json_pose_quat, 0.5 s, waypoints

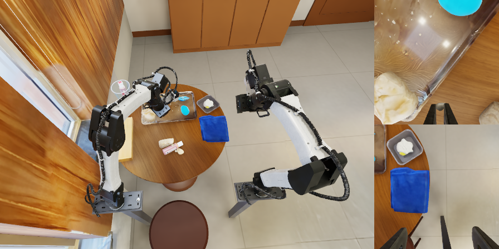R 284 -262 249, 47 0 -88, 0 -100 0, 69. L 389 100 95, 18 -13 -98, -81 -58 -7, 8. Camera -193 2 900, 53 -2 -85, -7 -100 -3
{"right": {"position": [0.284, -0.262, 0.249], "rotation": [0.002, -0.970, 0.002, -0.243], "gripper": 0.069}, "left": {"position": [0.389, 0.100, 0.095], "rotation": [0.016, 0.884, -0.455, 0.108], "gripper": 0.008}}

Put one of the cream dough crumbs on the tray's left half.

{"left": {"position": [0.473, 0.104, 0.079], "rotation": [-0.035, 0.960, -0.259, 0.098], "gripper": 0.003}}
